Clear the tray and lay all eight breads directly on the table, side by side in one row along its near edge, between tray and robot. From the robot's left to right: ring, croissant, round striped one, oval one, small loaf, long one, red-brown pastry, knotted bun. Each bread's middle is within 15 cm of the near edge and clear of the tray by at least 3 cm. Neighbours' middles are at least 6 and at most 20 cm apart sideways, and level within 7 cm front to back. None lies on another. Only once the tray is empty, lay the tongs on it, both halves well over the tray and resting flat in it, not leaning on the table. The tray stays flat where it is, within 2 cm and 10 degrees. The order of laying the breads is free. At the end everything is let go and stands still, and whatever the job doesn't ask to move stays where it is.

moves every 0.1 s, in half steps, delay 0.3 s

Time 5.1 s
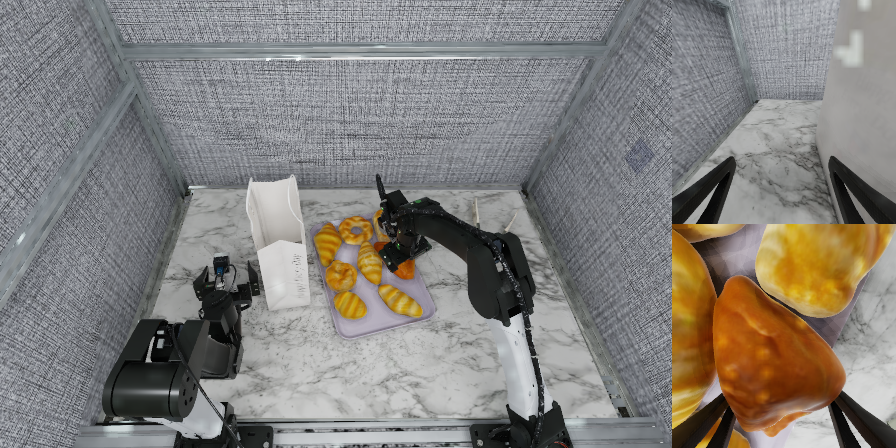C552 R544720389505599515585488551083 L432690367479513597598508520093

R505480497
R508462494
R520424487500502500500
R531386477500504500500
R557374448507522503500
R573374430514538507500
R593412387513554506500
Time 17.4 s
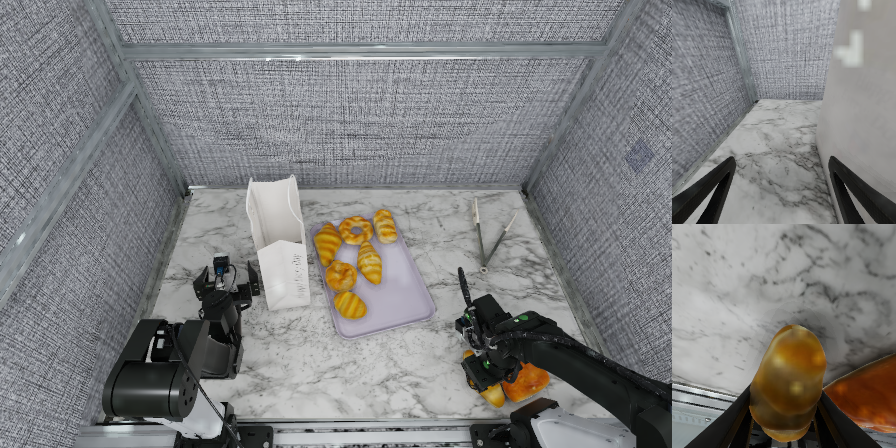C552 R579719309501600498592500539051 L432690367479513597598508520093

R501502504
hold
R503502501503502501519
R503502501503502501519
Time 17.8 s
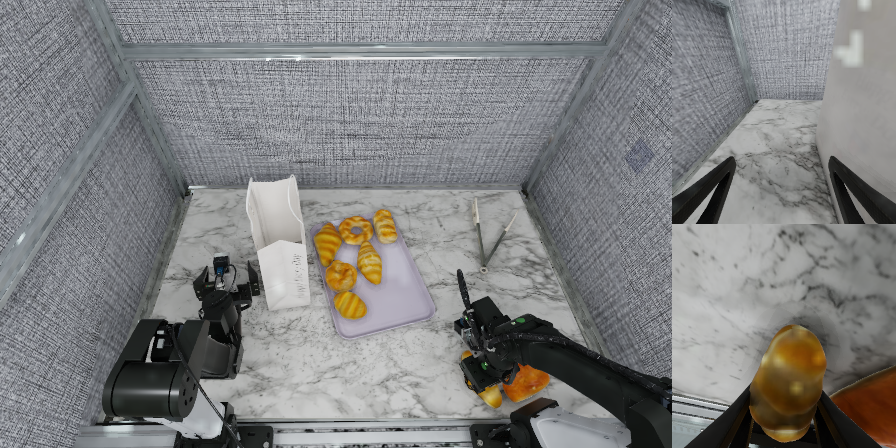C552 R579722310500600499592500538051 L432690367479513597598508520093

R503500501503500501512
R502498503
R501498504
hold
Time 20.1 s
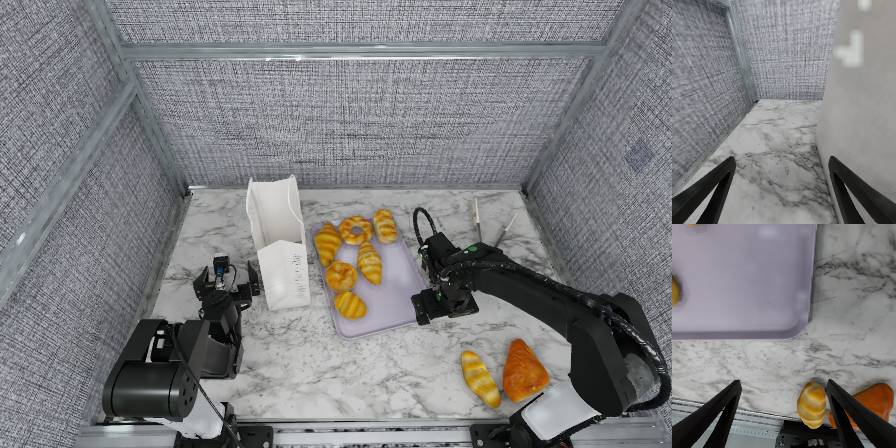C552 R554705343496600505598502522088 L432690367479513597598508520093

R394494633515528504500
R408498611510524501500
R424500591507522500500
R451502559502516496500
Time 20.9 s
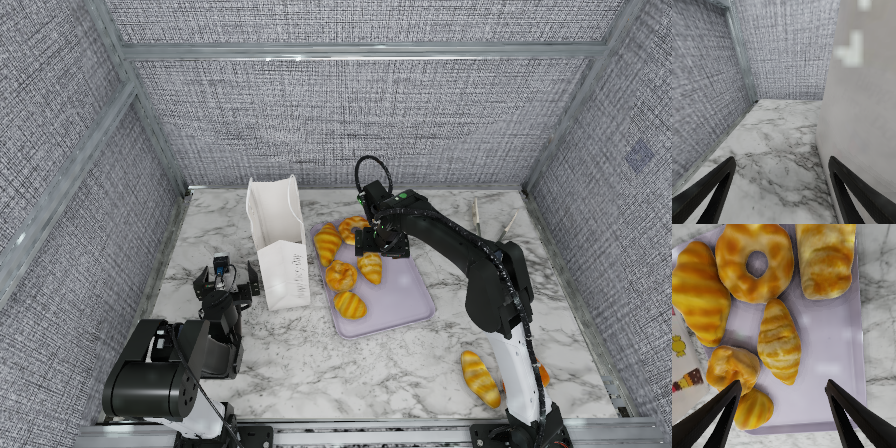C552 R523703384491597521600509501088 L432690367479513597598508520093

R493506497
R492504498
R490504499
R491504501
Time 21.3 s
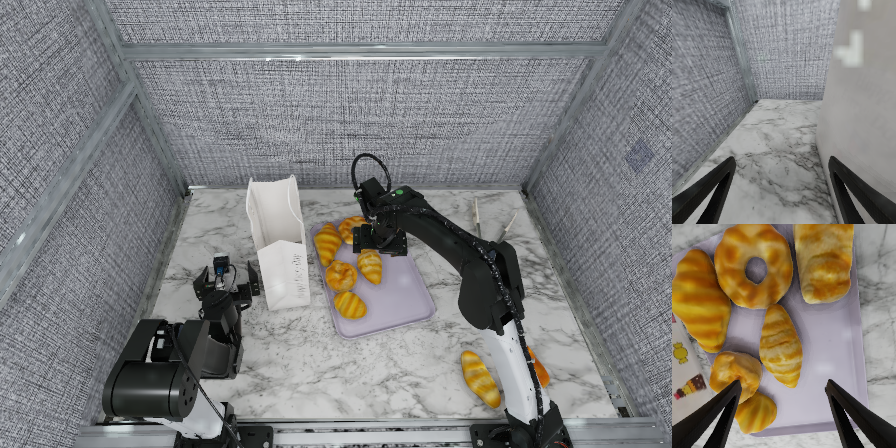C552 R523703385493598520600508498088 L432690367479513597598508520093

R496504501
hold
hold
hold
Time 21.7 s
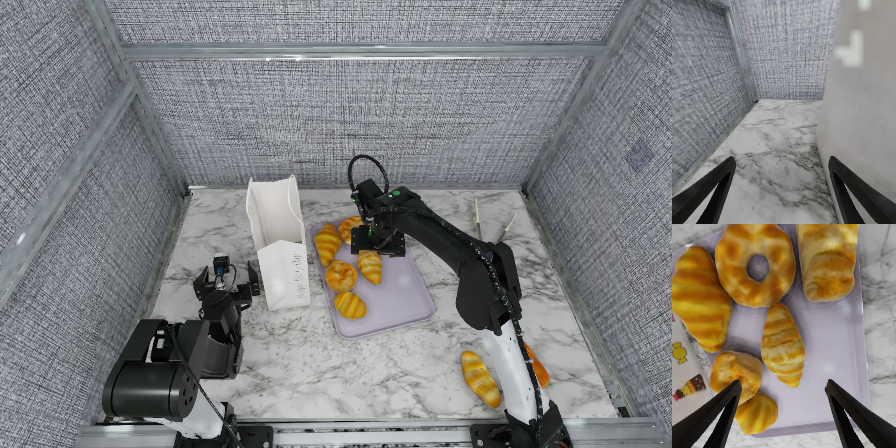C552 R522704385494598520600507498088 L432690367479513597598508520093

hold
R497514509501502502500
R492530517503502505500
R493558522
R493582526501502502500
R494584521
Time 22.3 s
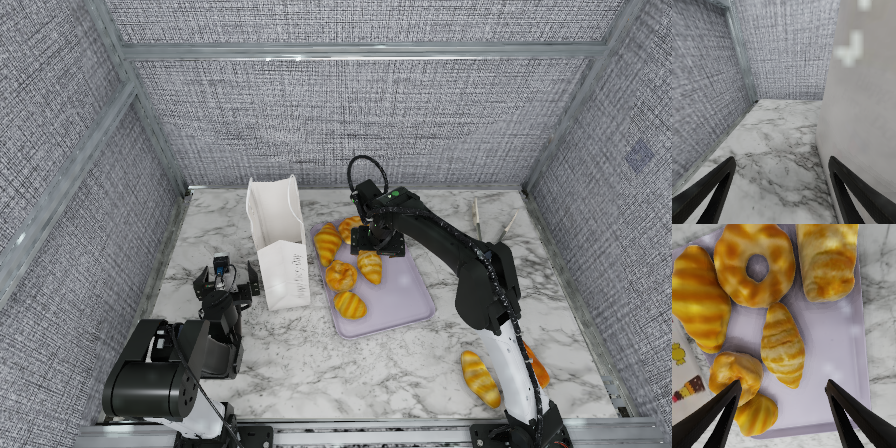C552 R522704385494598520600506498088 L432690367479513597598508520093

R495574518
R497546514502502503495
R498526516502502503495
R499514513503502505494
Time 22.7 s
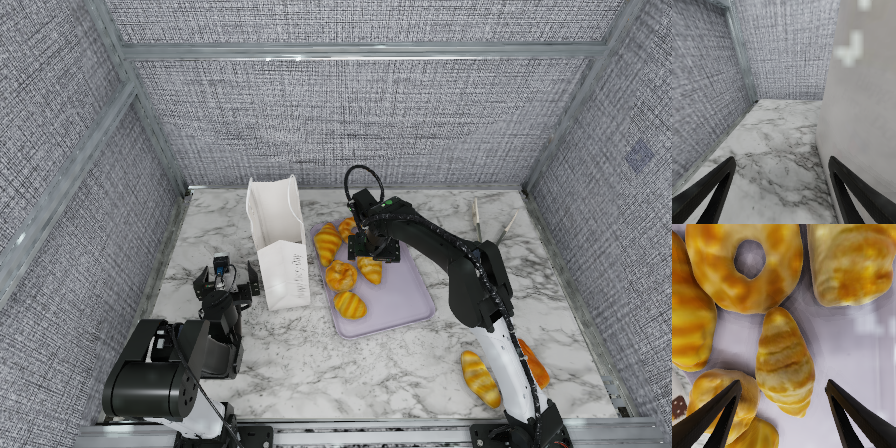C552 R520715387495598519600506498088 L432690367479513597598508520093

R501512509502500503494
R503508508502500503494
R504506507501500502494
R505506504501502502494
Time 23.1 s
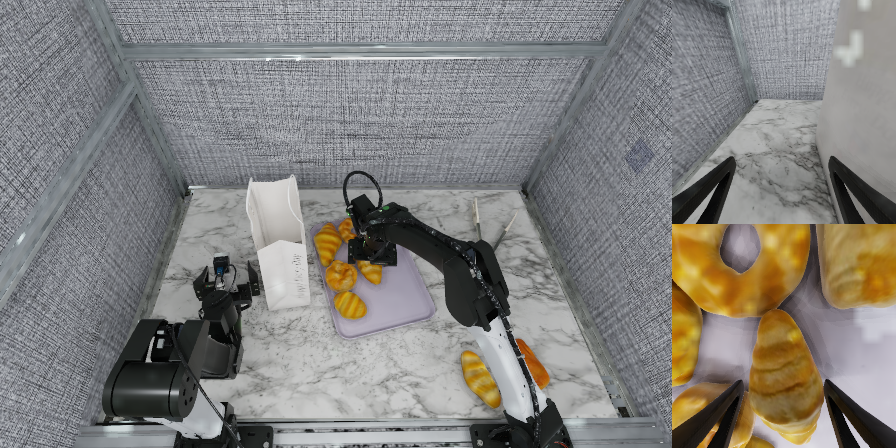C552 R520720388495598520600506498081 L432690367479513597598508520093

R505506504501502502494
R505506504500500500494
R503500505501500502494
R501496504501500502494
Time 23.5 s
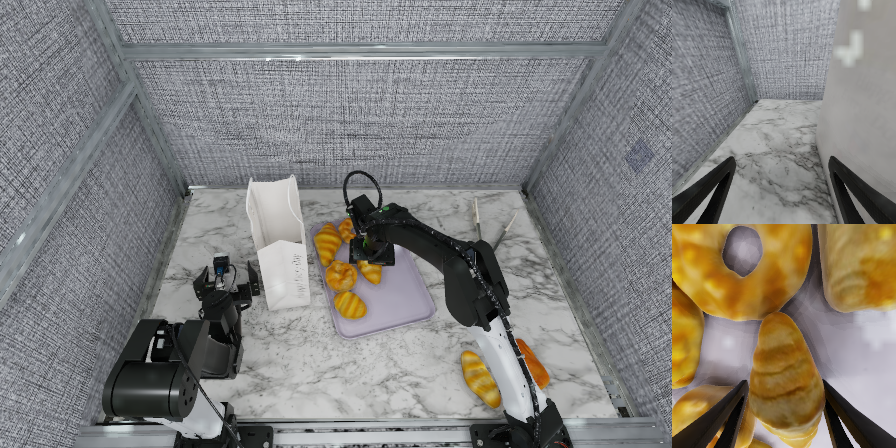C552 R520720388494598520600506498072 L432690367479513597598508520093

R499496503501500502494
R499498498498500501494
R497498499498500501494
R499498498498500501494
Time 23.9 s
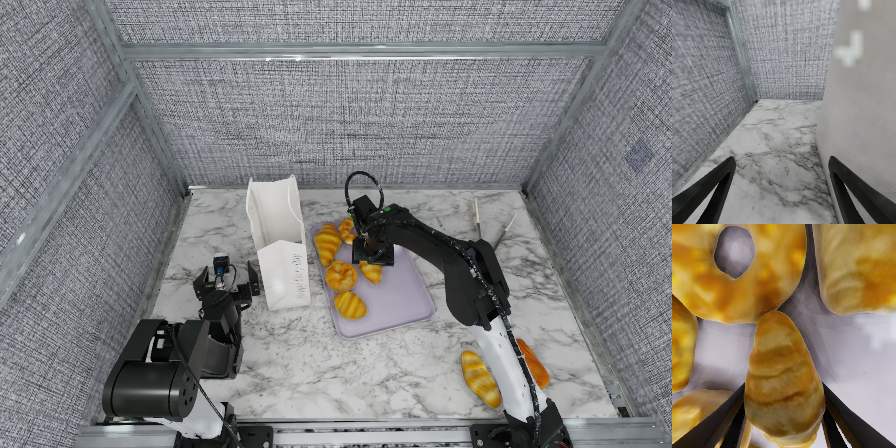C552 R521721389494598521600507497063 L432690367479513597598508520093

R499498498500500500495
R499498498500500500495
R499498498500500500507
hold
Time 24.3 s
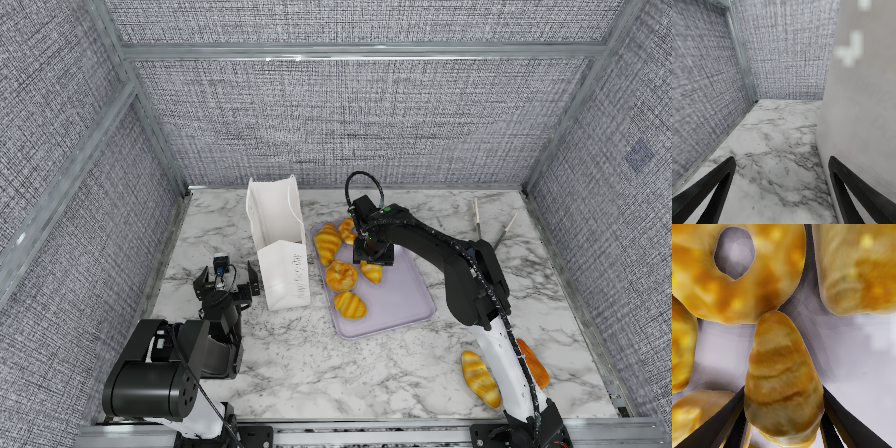C552 R521721389494598521600507497060 L432690367479513597598508520093

hold
hold
hold
hold
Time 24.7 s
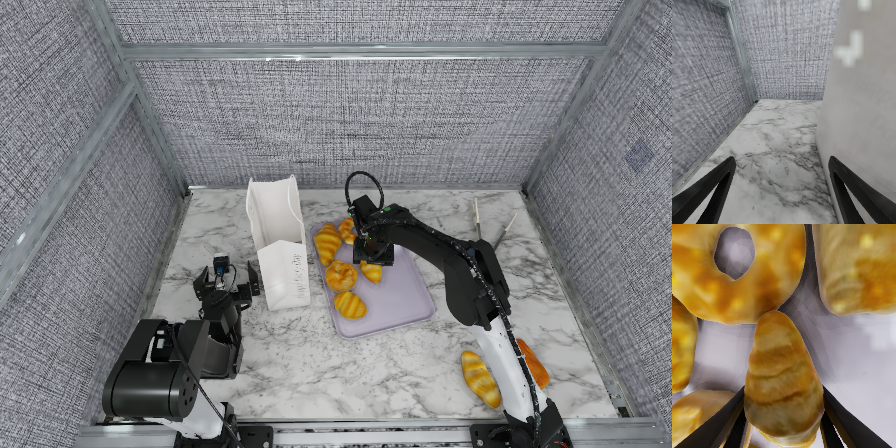C552 R521721389494598521600507497060 L432690367479513597598508520093

R501482494
R504466488
R511432473
R515396461
R517378428506506506500
R515378403512514511500
R524422359507524507500
R522462341506530506500
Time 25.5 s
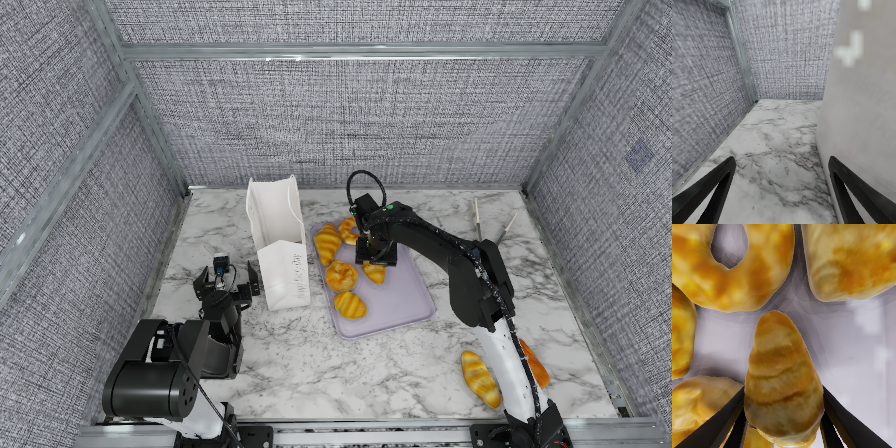C552 R523715385495598519600506496060 L432690367479513597598508520093

R529494334504534499500
R536504337504538499500
R535500347507542500500
R534496352511544502500
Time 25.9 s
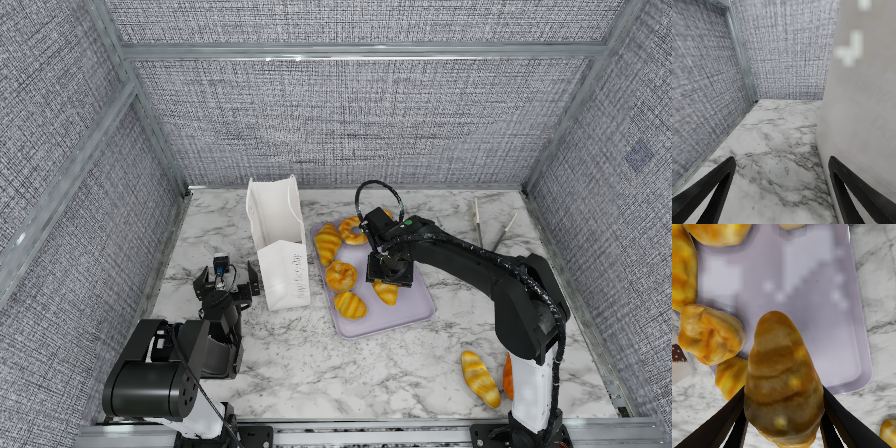C552 R528705360496598518599506487060 L432690367479513597598508520093

R516502365515546512500
R504510372517546518500
R507538402513540513500
R513564429509534506500
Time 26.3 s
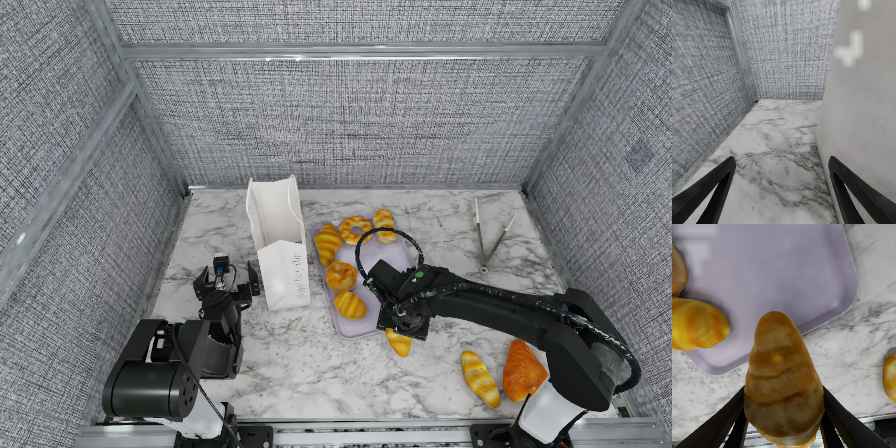C552 R534707331501599517596504473060 L432690367479513597598508520093

R517566465507526500500
R517558486508520497500
R509540499507512496500
R509532503506506494500
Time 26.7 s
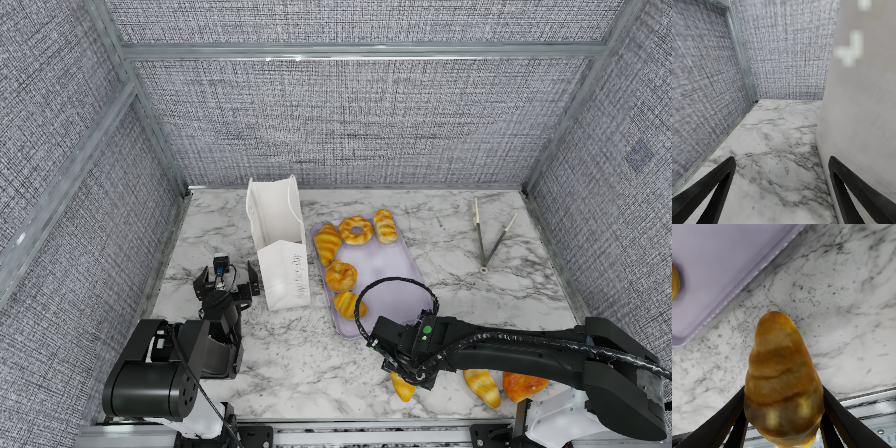C552 R536714312500598519591508460060 L432690367479513597598508520093

R509520503506502494500
R511512502506500494500
R511508502506500494500
R511508502506500494500
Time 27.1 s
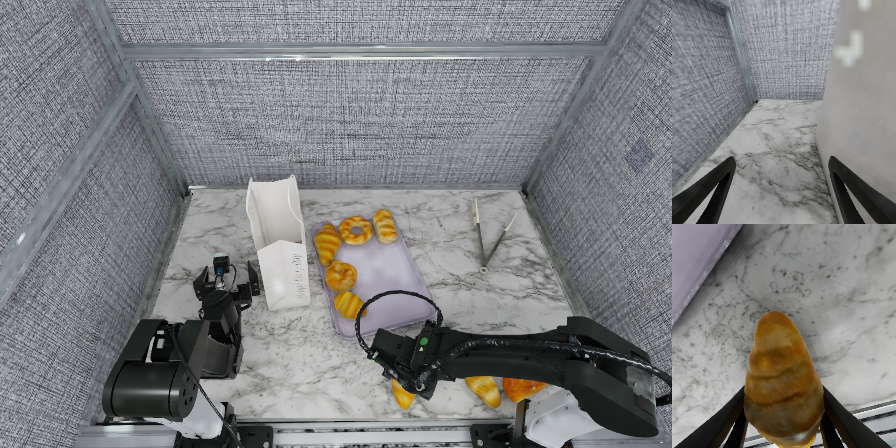C552 R537720311501598519588508454060 L432690367479513597598508520093

R513508501506500494520
R513508501506500494520
R511506502504500495512
R507504503
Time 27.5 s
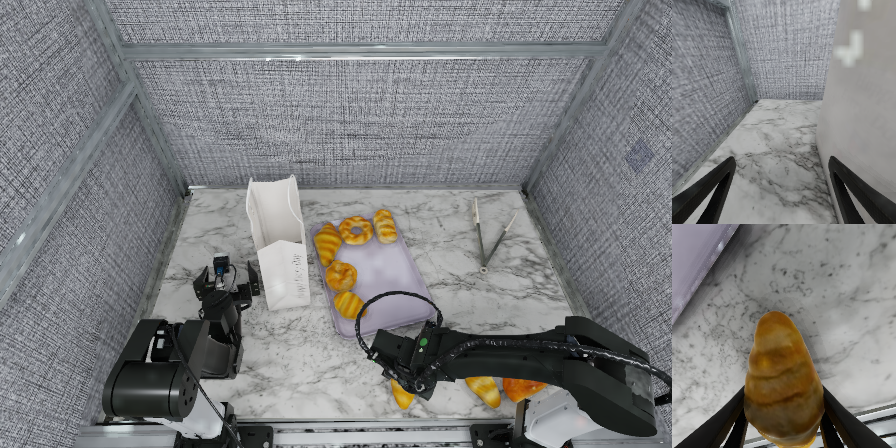C552 R537720311501598519588508454063 L432690367479513597598508520093

R504502502
hold
hold
hold
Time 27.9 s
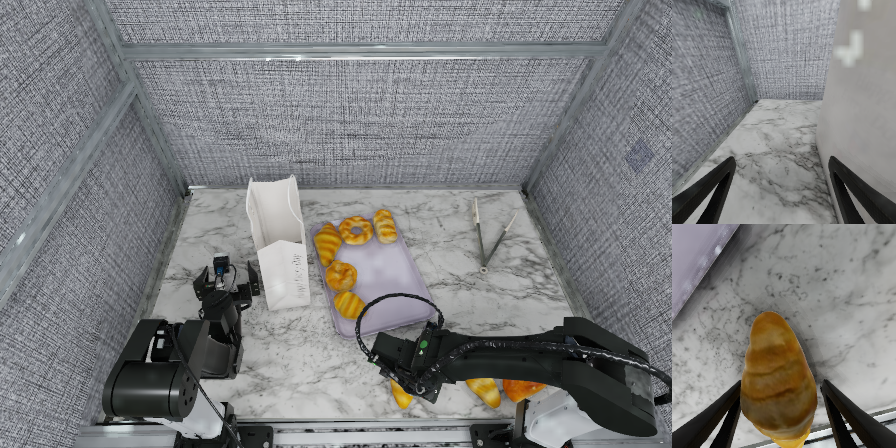C552 R538721311503598521588508454079 L432690367479513597598508520093

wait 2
R499484496
R499466491
R495428489501494497500
R487392492502488499500
R472392523509458499510
R471414550513430491510
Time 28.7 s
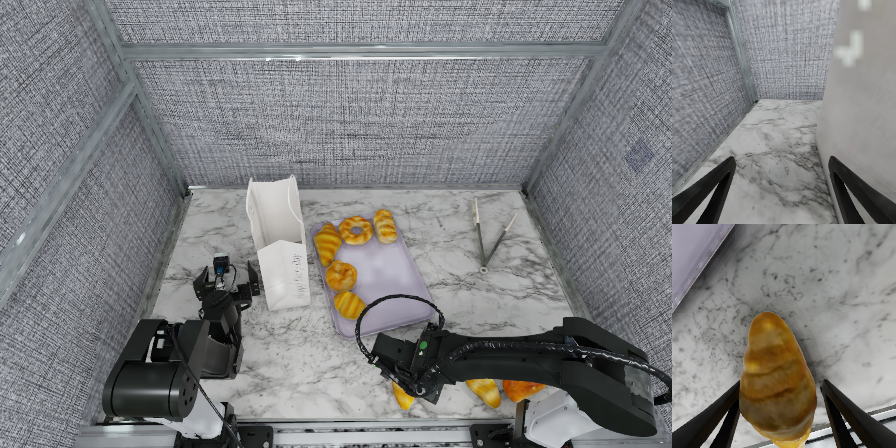C552 R539720310504598521589506454079 L432690367479513597598508520093

R469452580519400485505
R461470603523382484500
R445482616528370491500
R425480622531360499500
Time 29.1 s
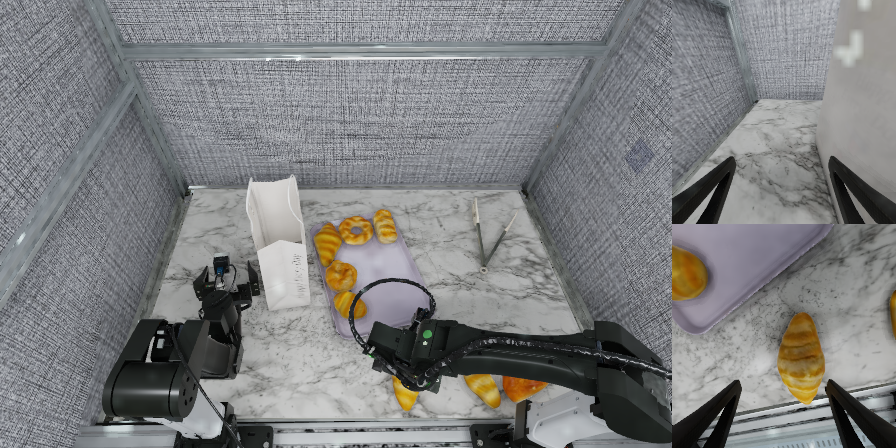C552 R533707314499597525596508473088 L432690367479513597598508520093

R411474622531356511500
R401470621531354518500
R402468609528366524500
R405464595525376527500
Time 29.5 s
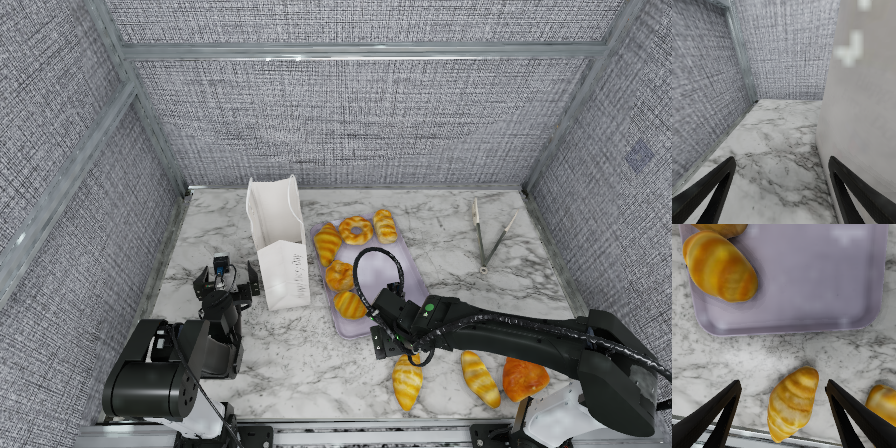C552 R531707330492595530596500528088 L432690367479513597598508520093

R416462568522400526500
R427460549519422526500
R443462526514446522500
R456466517511466519500
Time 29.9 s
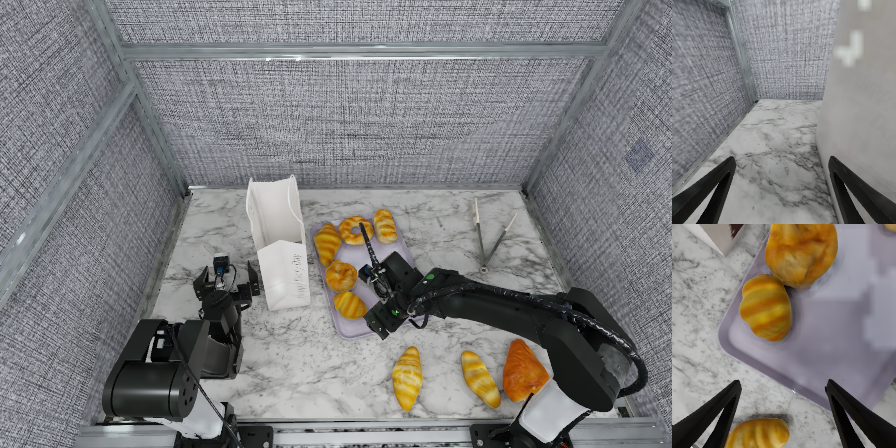C552 R524708346472593525567500575088 L432690367479513597598508520093

R464466514508480519500
R469468516507486517500
R471468517506490516500
R473470518506492516500
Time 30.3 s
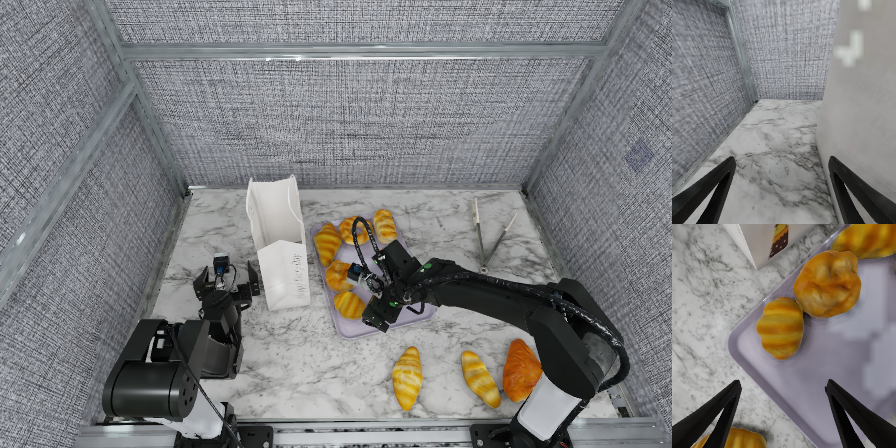C552 R519708348463591520547499588088 L432690367479513597598508520093

R477472516504494514500
R484484508502496511500
R491492504
R496496501
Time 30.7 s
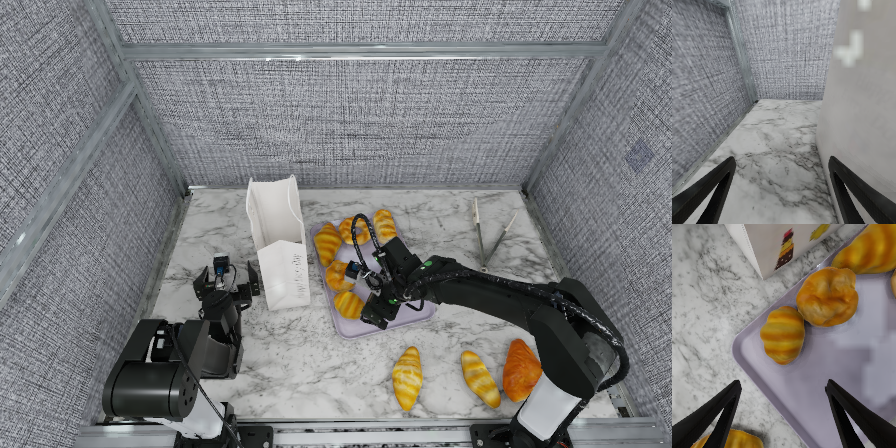C552 R517705350458589520544500590088 L432690367479513597598508520093

hold
hold
hold
hold
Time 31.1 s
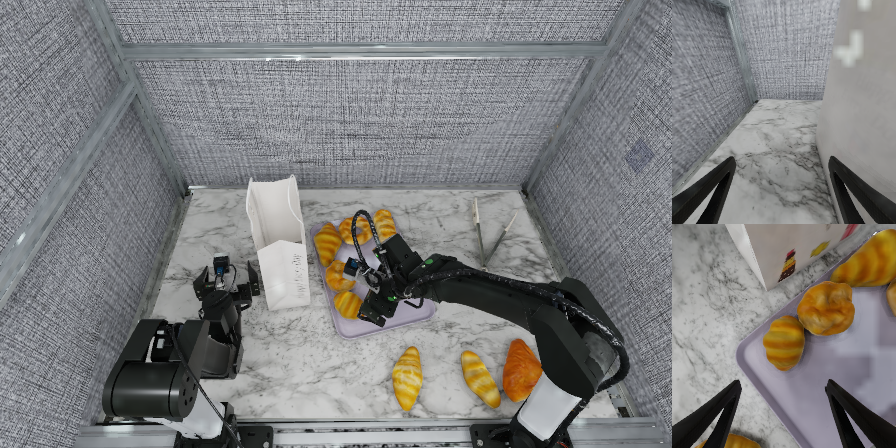C552 R515704350455587520542501591088 L432690367479513597598508520093

R489512509503502501500
R475524517505502504500
R461556521504502502500
R454580521502500499500
R456576517
R461560514
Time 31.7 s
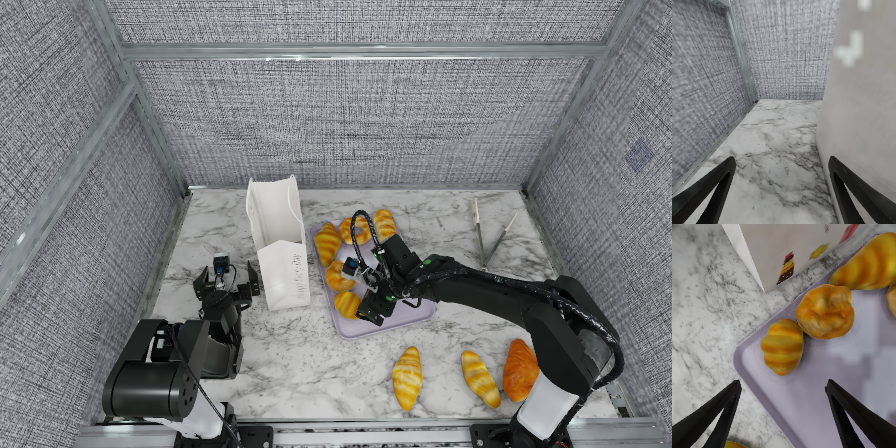C552 R514706352454586521542501591088 L432690367479513597598508520093

R470530513506504501495
R477514513507504503495
R484506508506504501494
R492506503502504499494
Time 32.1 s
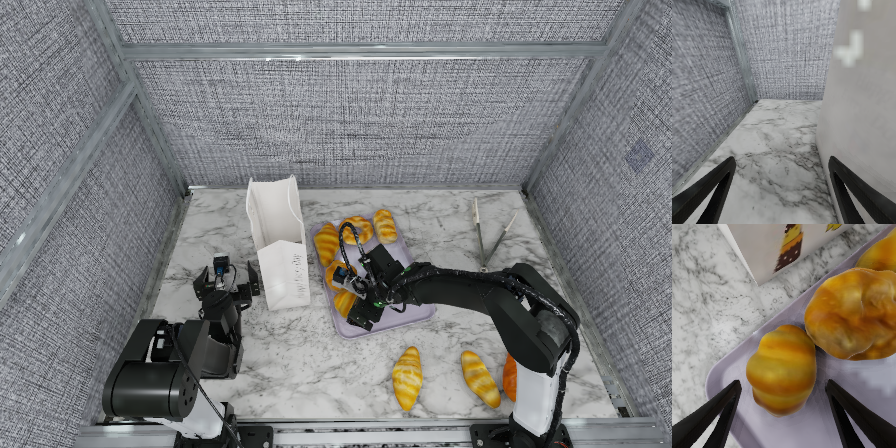C552 R509719354455587518541502591087 L432690367479513597598508520093

R496506501501504497494
R496506498501504497494
R498508497501502497494
R499508496501502497494
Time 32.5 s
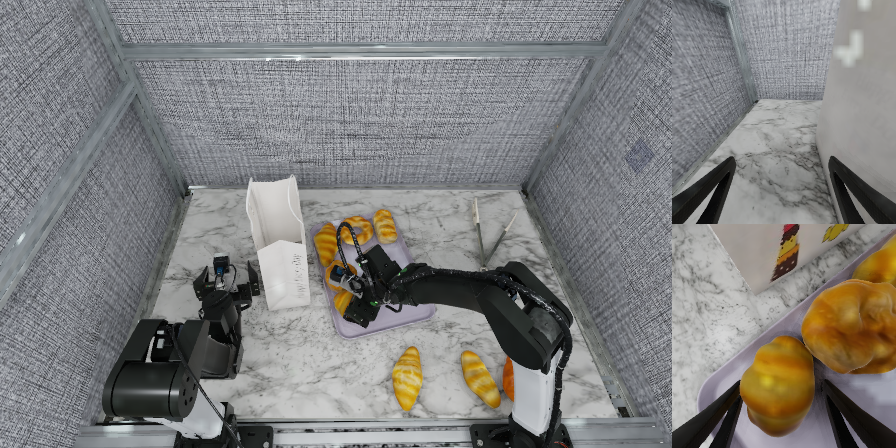C552 R507719356453586520541501591079 L432690367479513597598508520093

R499508496501502497494
R501506497501502497494
R503506498501502497494
R503504498499502498494
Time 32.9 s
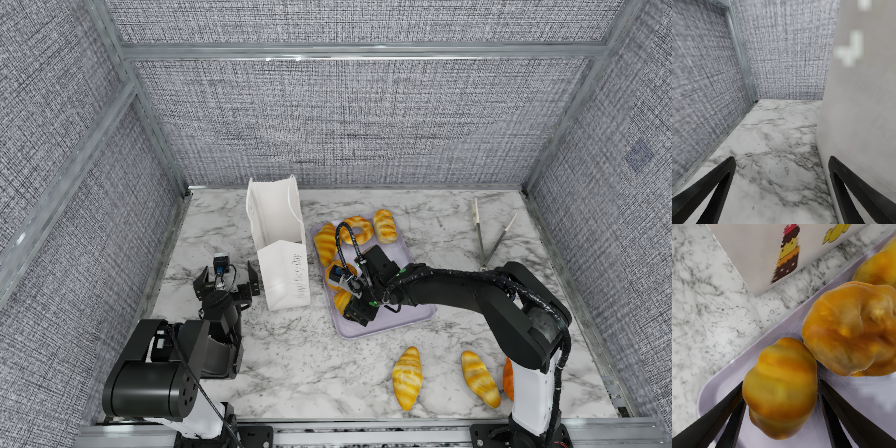C552 R506720355454586520542501591070 L432690367479513597598508520093

R504504499499500498494
R503504498499500498494
R503504498499500498494
R503502498500500500495
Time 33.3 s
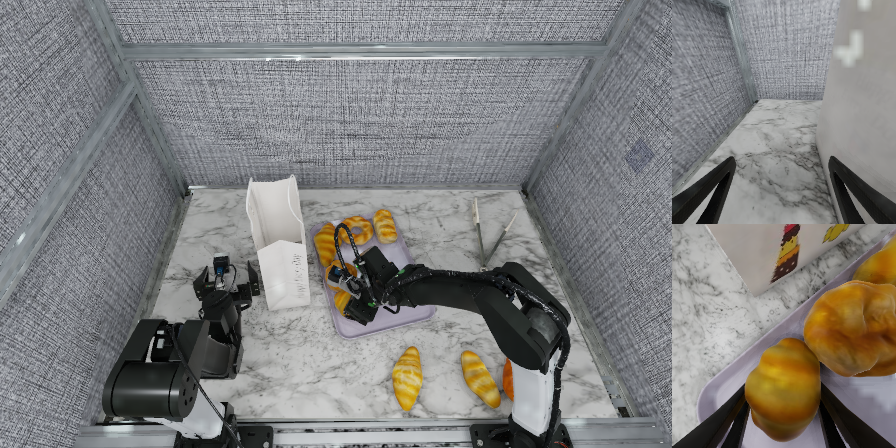C552 R506720355454586521543500590061 L432690367479513597598508520093

R503502498500500500495
R503502498500500500507
R503502498
R503502498
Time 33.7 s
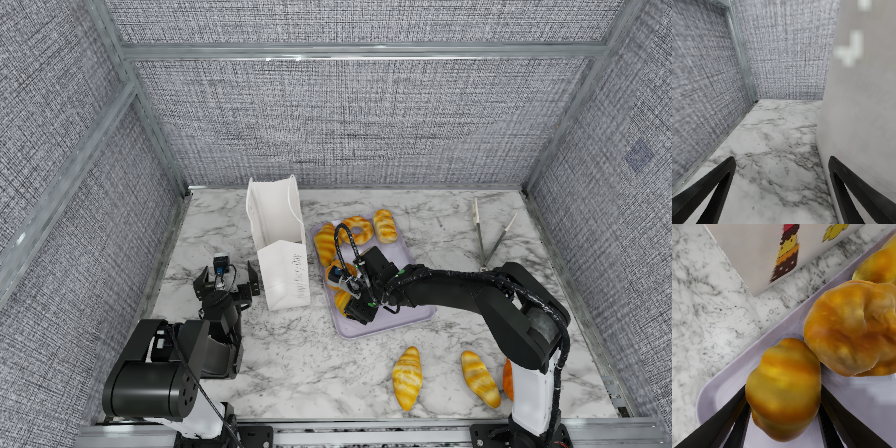C552 R506720355455587521543500590060 L432690367479513597598508520093

R503502498
hold
hold
hold
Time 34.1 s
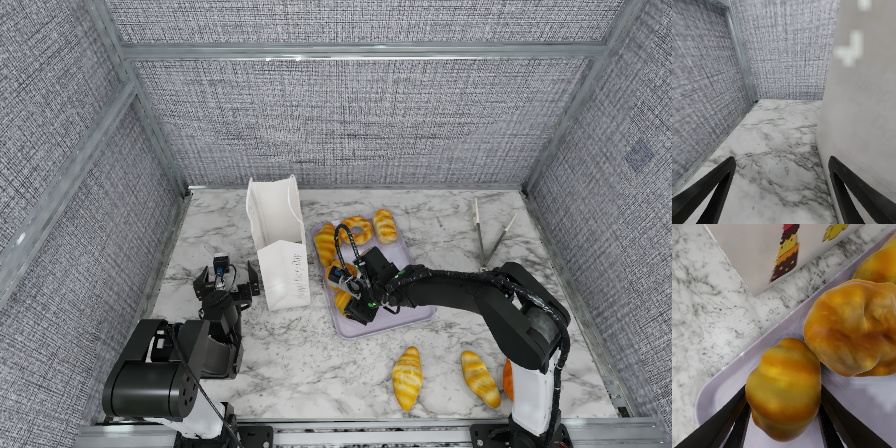C552 R506720355454586522543500590060 L432690367479513597598508520093

R506486494
R508470490
R514438478
R521406467
R522390435502506503500
R520390407504510507500
R522434367501516504500
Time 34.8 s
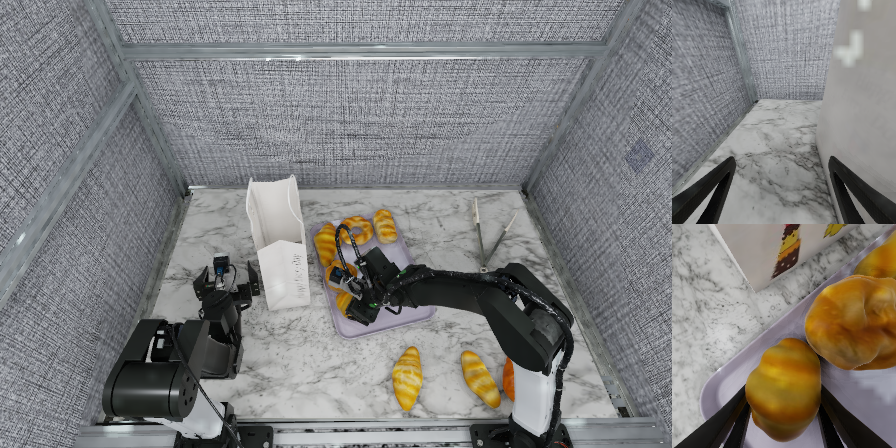C552 R508718354456587521543500590060 L432690367479513597598508520093

R523472350498522504500
R519504355498528508500
R507512370502532513500
R502530417504530514500
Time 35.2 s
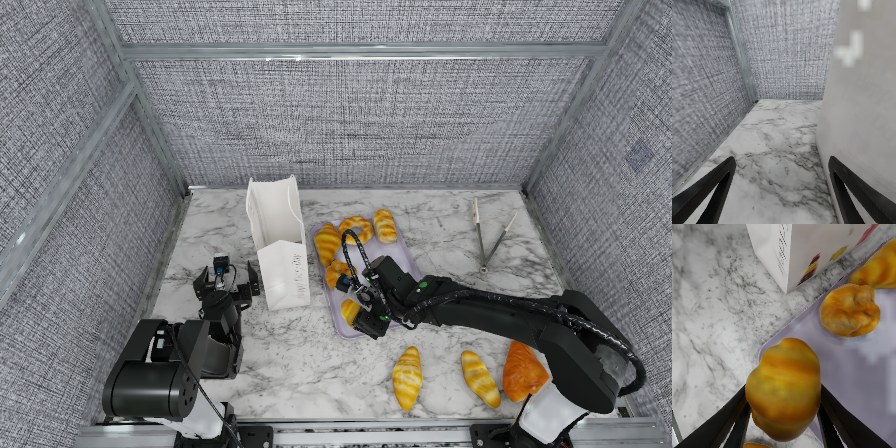C552 R511705337454586524545499589060 L432690367479513597598508520093

R499544452503528512500
R499544488504524509500
R497538502504518507500
R490524507504510507500
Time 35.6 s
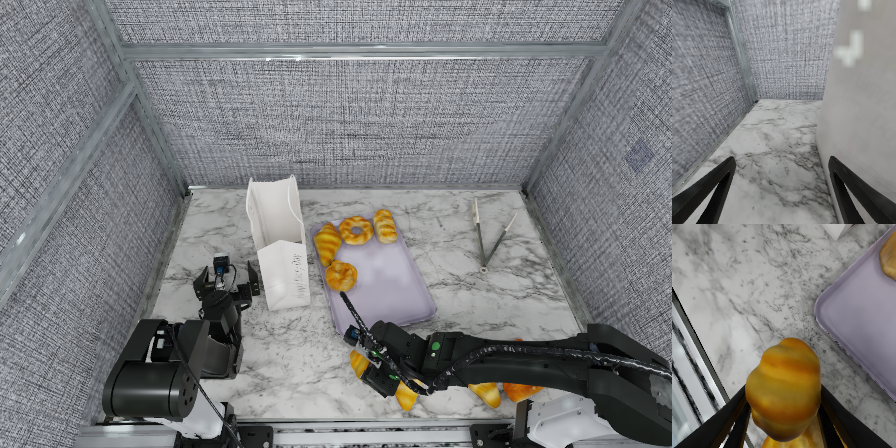C552 R515713313458588524550500587060 L432690367479513597598508520093

R487512506503506505500
R486502507503504505500
R487498506503504505500
R489496505503502505500
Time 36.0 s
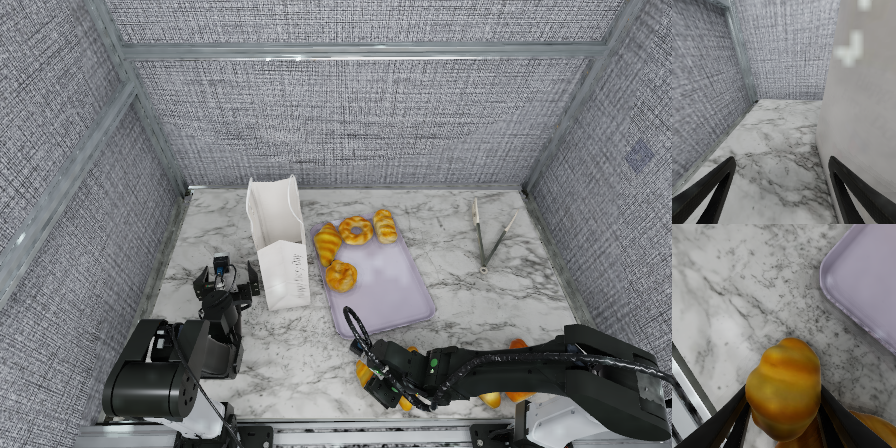C552 R518721311461588527557500582060 L432690367479513597598508520093

R491496504
R492496503502500503520
R492496503502500503520
R492496503501500502512
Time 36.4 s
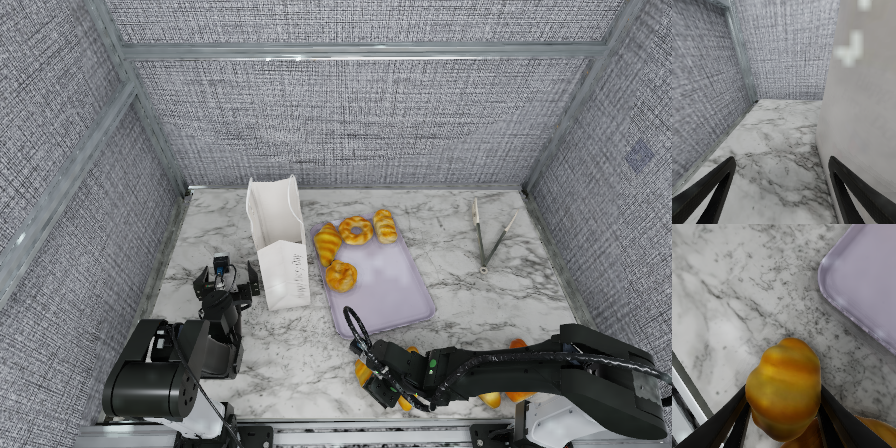C552 R518721311461588528558500582060 L432690367479513597598508520093

R494498502
R496498501
R494496502
R494494502
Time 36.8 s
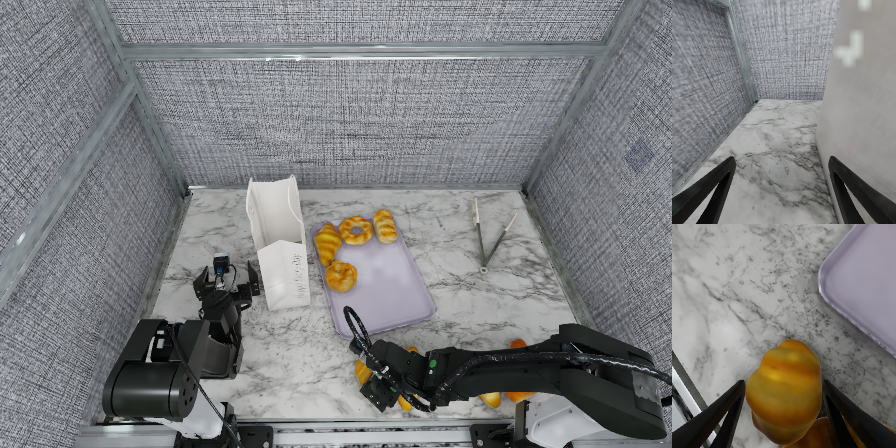C552 R517721312460587528558500582079 L432690367479513597598508520093

R494494502
R496494501
R496494501
R497494502
R497496502
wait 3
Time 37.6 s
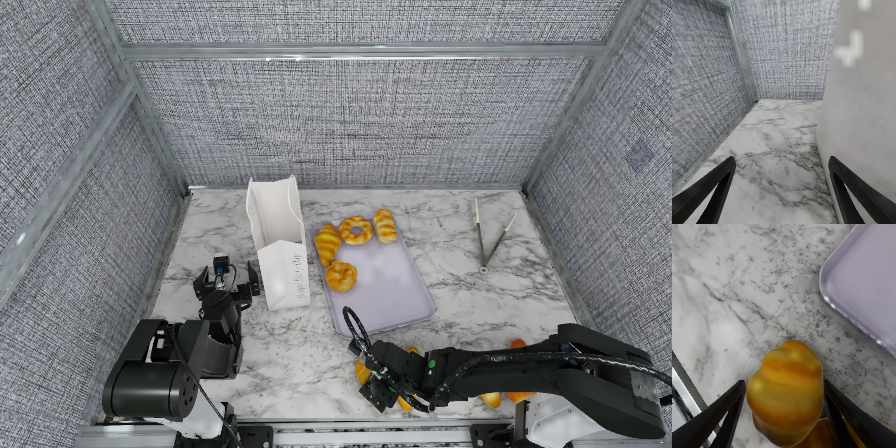C552 R517721312460587528558500582079 L432690367479513597598508520093

R507484496
R515468490
R531434482
R541406475
R535412510498506497514
R529434548494510492514
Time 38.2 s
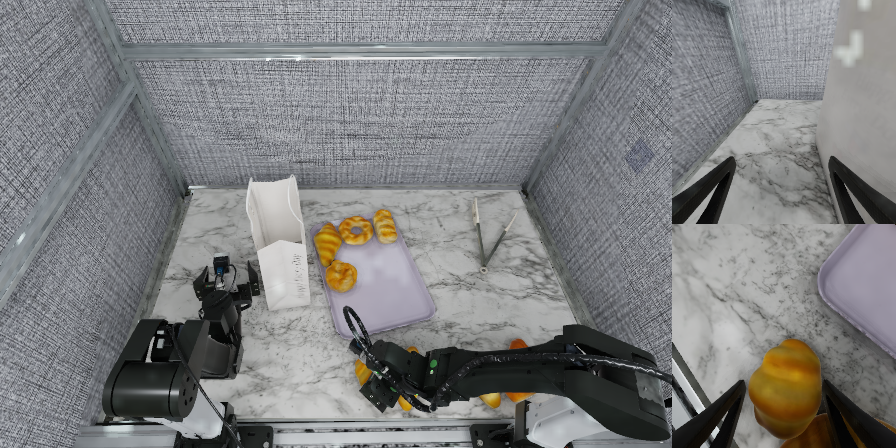C552 R518719311460587528558500582079 L432690367479513597598508520093

R512478600490514485508
R498506634486512483500
R479520646483508485500
R468514646484504491500
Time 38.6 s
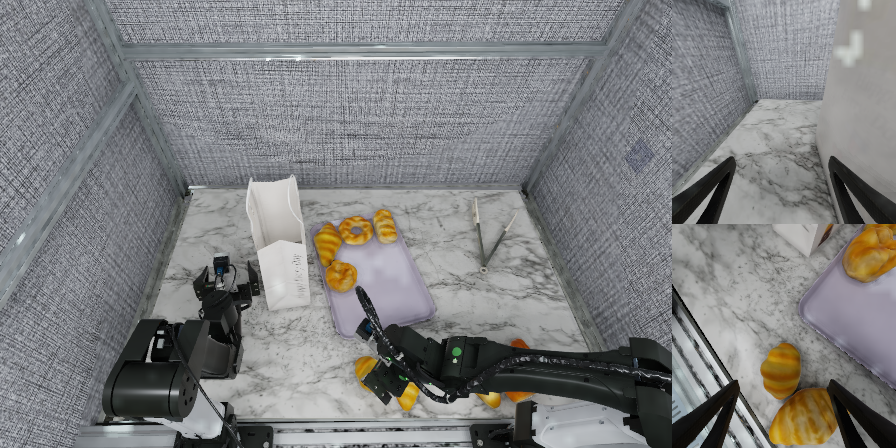C552 R518702316457584532562502579092 L432690367479513597598508520093

R463504643485502496500
R462502641486502497500
R469508619483502497500
R479514598482500495500
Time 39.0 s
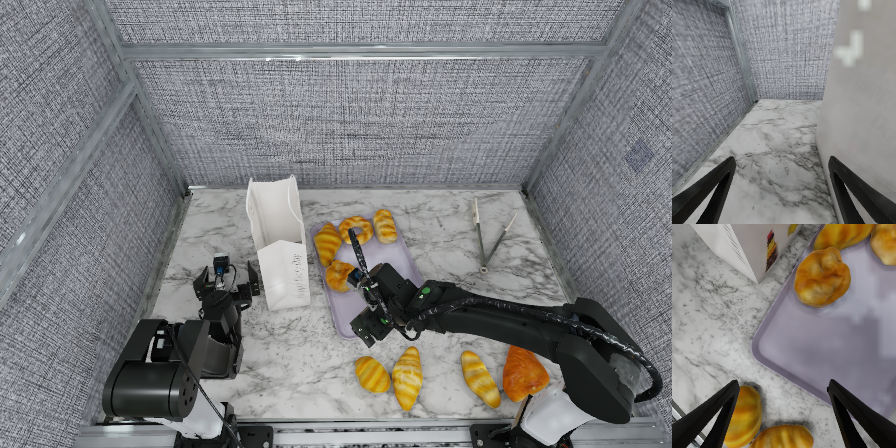C552 R515703343466588532571502570092 L432690367479513597598508520093

R493518558484498494500
R498518533484498494500
R507518503487496494500
R507516493488496496500
